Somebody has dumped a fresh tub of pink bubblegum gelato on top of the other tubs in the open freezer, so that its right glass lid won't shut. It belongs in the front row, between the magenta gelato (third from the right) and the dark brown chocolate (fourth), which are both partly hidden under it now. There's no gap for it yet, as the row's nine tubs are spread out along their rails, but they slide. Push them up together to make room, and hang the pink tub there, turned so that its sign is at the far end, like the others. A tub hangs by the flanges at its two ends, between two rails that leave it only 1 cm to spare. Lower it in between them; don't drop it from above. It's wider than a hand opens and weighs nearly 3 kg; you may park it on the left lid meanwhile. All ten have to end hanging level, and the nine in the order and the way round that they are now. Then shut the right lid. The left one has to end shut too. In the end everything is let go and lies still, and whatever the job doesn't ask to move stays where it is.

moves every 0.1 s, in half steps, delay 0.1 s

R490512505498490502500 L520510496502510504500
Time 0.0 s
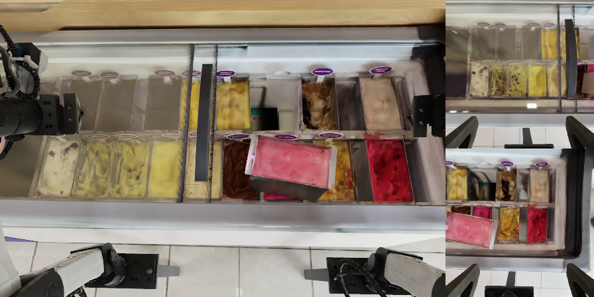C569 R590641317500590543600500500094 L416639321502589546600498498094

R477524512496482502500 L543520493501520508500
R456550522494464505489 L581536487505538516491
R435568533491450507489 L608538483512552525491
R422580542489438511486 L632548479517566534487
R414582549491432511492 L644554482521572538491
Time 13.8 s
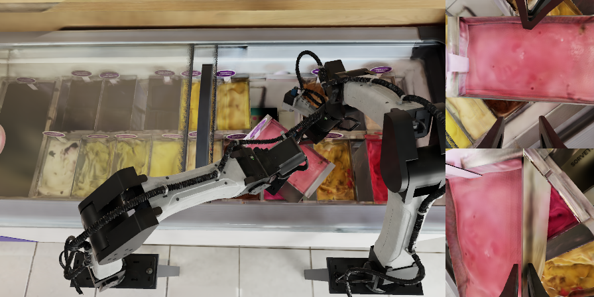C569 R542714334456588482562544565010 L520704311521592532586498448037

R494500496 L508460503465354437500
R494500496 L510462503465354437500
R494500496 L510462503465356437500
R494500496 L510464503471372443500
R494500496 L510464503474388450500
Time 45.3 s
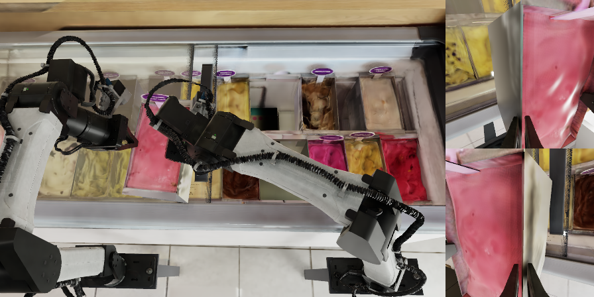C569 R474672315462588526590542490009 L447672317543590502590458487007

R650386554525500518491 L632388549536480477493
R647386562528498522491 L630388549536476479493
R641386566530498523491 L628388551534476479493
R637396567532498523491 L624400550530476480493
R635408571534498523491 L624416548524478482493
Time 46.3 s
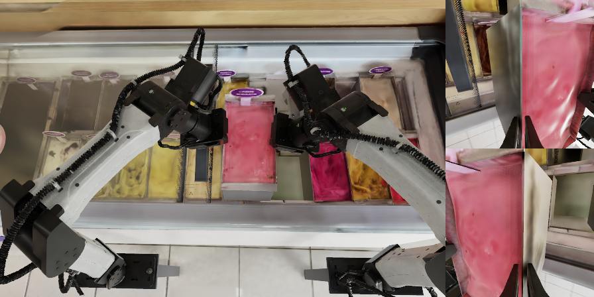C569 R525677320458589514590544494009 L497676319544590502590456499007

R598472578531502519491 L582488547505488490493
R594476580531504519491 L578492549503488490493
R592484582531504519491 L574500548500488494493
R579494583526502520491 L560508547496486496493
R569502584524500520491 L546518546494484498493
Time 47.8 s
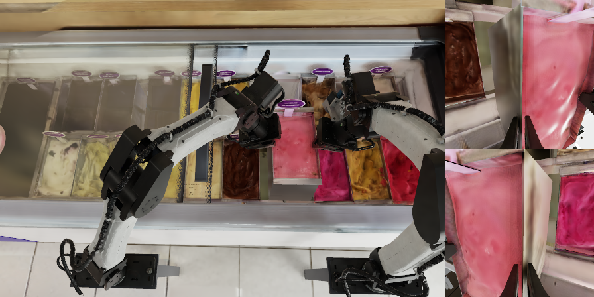C569 R551706329459591504590542491009 L523706328544590493590457505007

R505446559522508522491 L478460524496490498493
R505446559522508522491 L478460524496490498493
R505446559522508522491 L478460524496490498493
R505446559522508522491 L478460524496490498493
R503458560522508522491 L478474526498490498493
R501472564522506520491 L475486530498490496493
R501486566522506520491 L475500530498488496493
R499498566522506520491 L475512530498488496493
R499504560522506520491 L476516526496490498493
R499506556520508520491 L478518522496490498493
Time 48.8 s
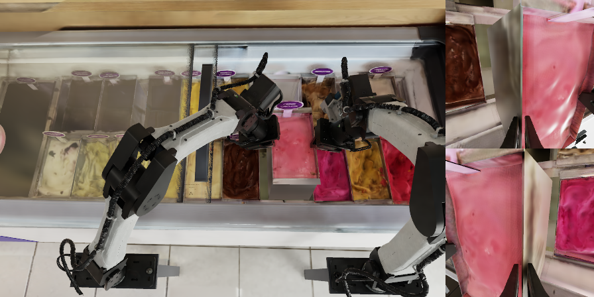C569 R551712330458591505590542492009 L523712329544589493590456505007

R501498562520508520491 L478512528496490498493
R502492568521508518491 L479506534496490496493
R503484581521508518491 L478498546498488496493
R507480589523508518491 L479494555498488496493
R507484583523508518491 L480498549500488496493
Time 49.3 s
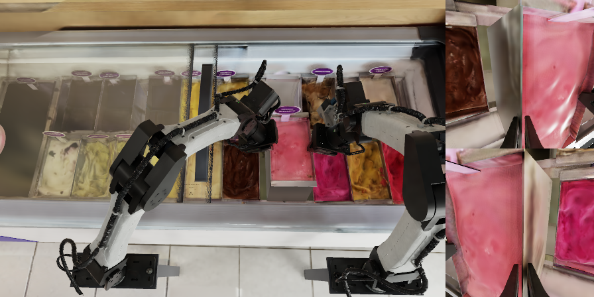C569 R550720331458591504590542491009 L523720330544590492590457505007

R508488577525508518491 L482502543502490496493
R506498569531508517491 L487512535508488495493
R507514559537508515491 L490526525512488495493
R506532555541508515491 L490544519518488495493
R504542554545506514491 L492552521522486496493
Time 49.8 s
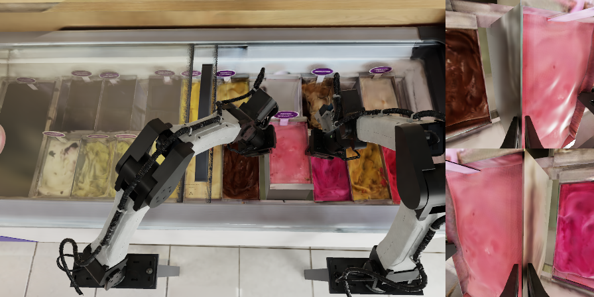C569 R550730330457590508590543493009 L523729329544589495590456503007

R503546560543506514491 L494556528520486496493
R505546567541506513491 L495558534520486496493
R506542575539506511491 L495554542518486495493
R504538579539506511491 L494552544516486497493
R504524577535506513491 L494540544514486497493
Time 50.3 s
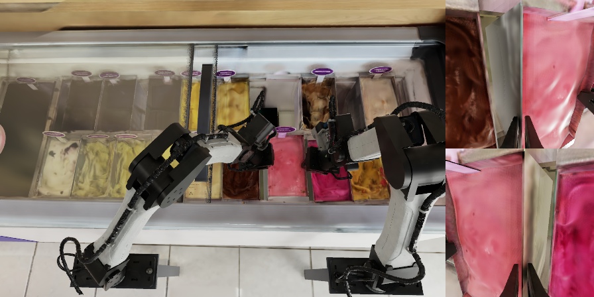C569 R550747326457589513590544496009 L523746326545589500589455501007

R504514577533506513491 L492530546512486497493
R502502570529504512491 L493516540510488499493
R501496564527504512491 L491510533508488501493
R498492552521502510491 L490508525506490502493
R495492538515500509491 L491510515502492504493
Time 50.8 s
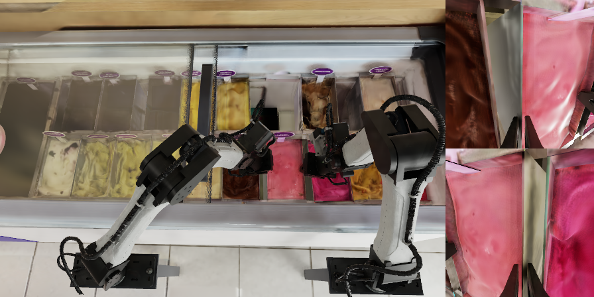C569 R550754327458589516590543497009 L523753326545589502589455500007

R494496522509500509491 L490516503500494504493
R493502507503498506491 L489522493498496506493
R492504501501498508491 L489524489495496508493
R490506495497498508491 L487528485495496508493
R492506495497498510491 L487528485495496508493
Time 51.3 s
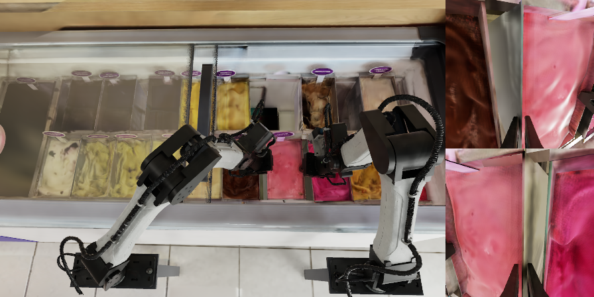C569 R550754327460590516591541498009 L523754326544590503590456499007

R492504495497498510491 L487526485495496508493
R492504495497498510491 L485526487495496508493
R492504495497498510491 L485526489495496508493
R492504495497498510491 L485526489495494508493
R492504495497498510491 L485526489495496508493
R492504495497498510491 L485526489495494508493
R492504495497498510491 L485524489493494507493
R496500498500500506514 L492510495498498504514
R500498500500500500509 L500498500500500500511
R504480500500500498509 L498480500500500500511
R514466499501500490500 L496462500
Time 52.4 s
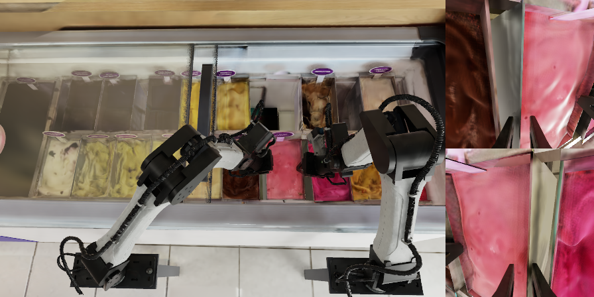C569 R549753327455588516589545498019 L523754326545589503589455502018

R514434499501500490500 L492430497502504502506
R514404497501500488500 L490398497504506500505
R515374487497500488509 L486348497504506500510
R514360475489500487509 L488312503508506497508
R513352465485500487510 L488282503510506495513
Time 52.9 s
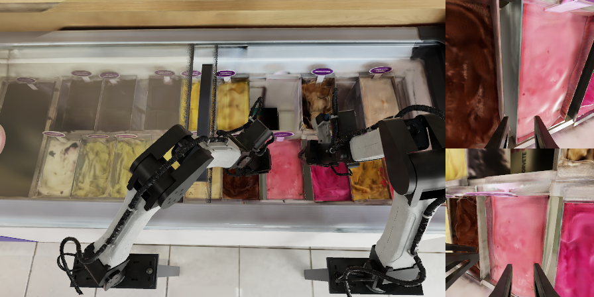C569 R549732333454586524588547502027 L520740323543591500590457503031

R511348465483500487506 L478272500508506497509
R488354471485500483511 L448284494508506503513
R466362473488502479508 L425294490509506509509
R424398478490506473513 L386312491515504515512
R397428484495510465509 L358326492520504520507
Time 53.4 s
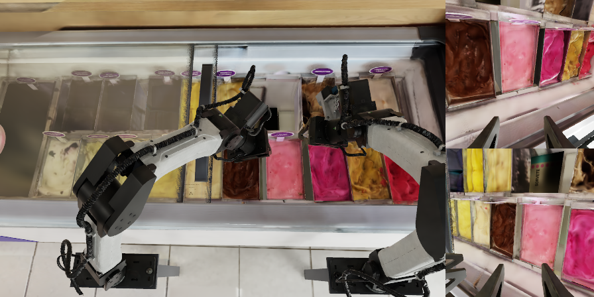C569 R541701335454585525589546505044 L512702322543590503590457503051

R382466494503516462513 L322354493528502526509
R383488512509522459509 L298384489529504533506
R385510527514528455513 L285410484529504538508
R386516539520530455508 L285420484531506541506
R386508543526530456512 L289420485531508541508
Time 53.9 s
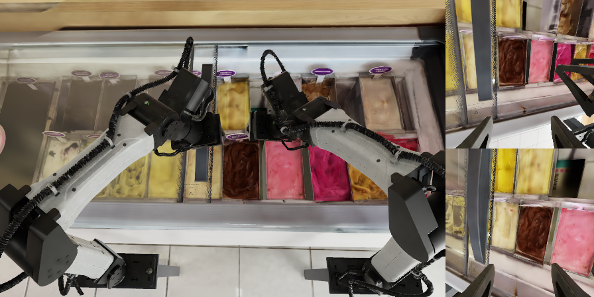C569 R507696336465589528594534508065 L477678322530594519595469504065

R386500545530530456508 L289418483533508543506
R392502545530530456512 L297418483531510543508
R400508540530528456508 L305422480529512542505
R438538527526526458507 L333434480523514538506
R471564516521522460500 L361438483521516534500
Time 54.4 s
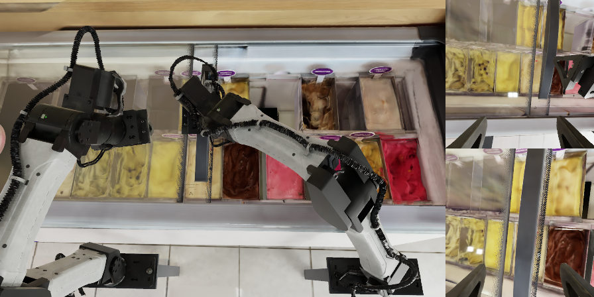C569 R473697345477587544597523505081 L437665321510593535599487507076

R510586505515520463500 L405446486518518528500
R524590504513516469500 L434446493518518524500
R528570506514514475500 L466450497517518517500
R520554506516510481500 L484456499517516513500
R515536507515510483500 L492458499515512509500
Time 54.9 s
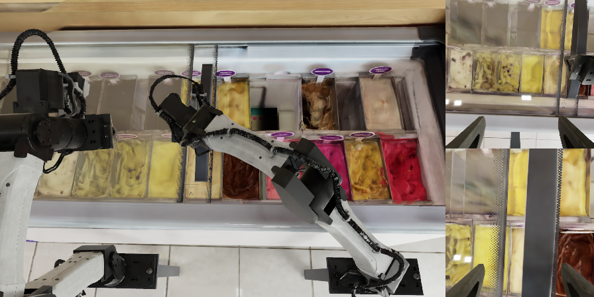C569 R472712345488589544599513501083 L424662320503593537600496503078

R516524505515508485500 L494460500515510509500
R516514505515508485500 L494460502515508507500
R516510503515508485500 L494460502515508507500
R518508503515508483500 L494464502513506507500
R518508501513508483500 L494478502510502505500
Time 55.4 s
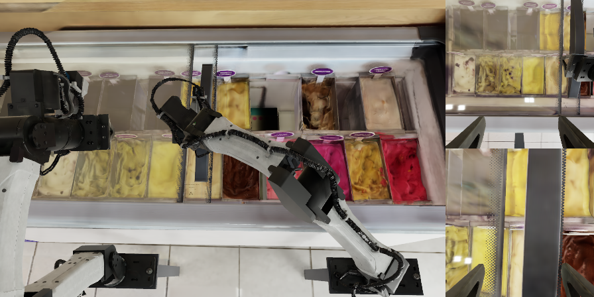C569 R472714346488588545599514500083 L424658320503591542600498499078

R518508501513506485500 L494494502
R518510501511506485500 L496502502
R517506507509506489500 L498504502
R513498511507504493500 L498504502
R509492511504502496500 L500504502
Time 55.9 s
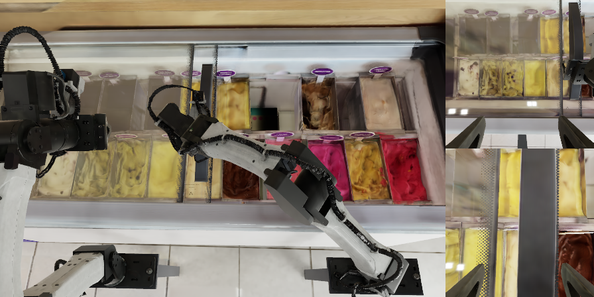C569 R473717345494587549600508499083 L423657319501590543600499499078

R505492506 L500504502
R504492504
R502494502
R500494502
R500494500
R498494500
R498494500
R498494500
R498494498
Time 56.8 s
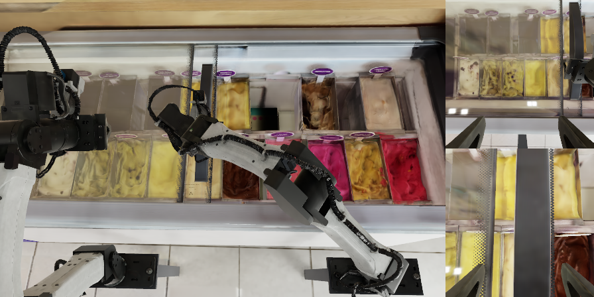C569 R474716346495586550600507498083 L423657319501590543600499499078

R498494498
R498494498
R498494500
R498494500
R498494500
